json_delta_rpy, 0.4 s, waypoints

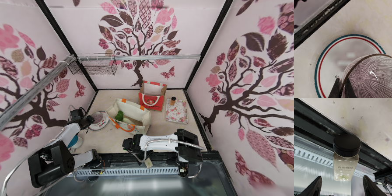R 7 -50 76, -24 -14 -96, 55 -83 -2, 69. L 286 431 82, 50 22 -84, 65 -74 19, 7. Camera -57 -59 799, 64 -2 -77, -3 -100 0

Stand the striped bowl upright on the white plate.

{"right": {"position": {"x": -1.3, "y": -7.2, "z": 1.0}, "rotation": {"roll": -1.7, "pitch": 0.5, "yaw": 0.0}, "grip": 0.73}, "left": {"position": {"x": 2.8, "y": 3.6, "z": 6.6}, "rotation": {"roll": 1.3, "pitch": -2.5, "yaw": 0.5}, "grip": 0.00}}
